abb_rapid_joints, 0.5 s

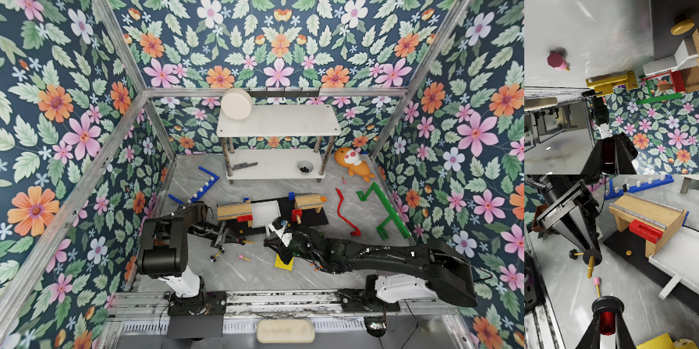R joints 66 75 37 5 1 18, 166 43 149, 36 75 -55, 79 -56 -24, 14. L joints 3 93 44 -59 60 -54, 201 171 96, -12 -86 -49, 94 -27 23, 13. Camera -125 84 908, 63 -1 -78, -2 -100 0
T_ROB_R: MoveAbsJ [65.8,75.3,37.0,5.3,1.4,17.7], vmax, fine, tool0;
T_ROB_R: g_MoveTo 14.1;
T_ROB_L: MoveAbsJ [2.9,93.1,44.4,-58.6,59.6,-53.6], vmax, fine, tool0;
T_ROB_L: g_MoveTo 13.1;

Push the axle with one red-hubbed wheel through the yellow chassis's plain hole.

T_ROB_R: MoveAbsJ [61.0,68.5,35.5,-17.0,1.1,25.0], vmax, fine, tool0;
T_ROB_R: g_MoveTo 0.0;
T_ROB_L: g_MoveTo 0.0;
